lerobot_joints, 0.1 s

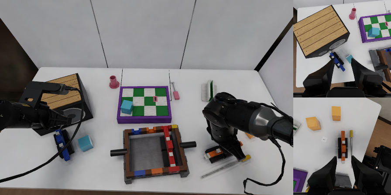R joints 32 87 -48 -22 66 111, 219 -261 115, 2 -36 -93, -93 -35 11, 43. L joints -9 63 -43 4 45 -4, 263 272 182, 45 -6 -89, -13 -99 0, 49. Camera 3 -16 637, 61 1 -79, 1 -100 0
{"right_j1.pos": 31.8, "right_j2.pos": 86.6, "right_j3.pos": -48.4, "right_j4.pos": -22.0, "right_j5.pos": 66.3, "right_j6.pos": 110.9, "right_grip.pos": 43, "left_j1.pos": -9.3, "left_j2.pos": 63.2, "left_j3.pos": -43.0, "left_j4.pos": 3.8, "left_j5.pos": 45.3, "left_j6.pos": -4.3, "left_grip.pos": 49}

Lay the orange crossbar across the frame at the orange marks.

{"right_j1.pos": 31.6, "right_j2.pos": 86.8, "right_j3.pos": -48.5, "right_j4.pos": -22.1, "right_j5.pos": 66.4, "right_j6.pos": 111.2, "right_grip.pos": 44, "left_j1.pos": -9.3, "left_j2.pos": 63.2, "left_j3.pos": -43.0, "left_j4.pos": 3.8, "left_j5.pos": 45.3, "left_j6.pos": -4.3, "left_grip.pos": 50}
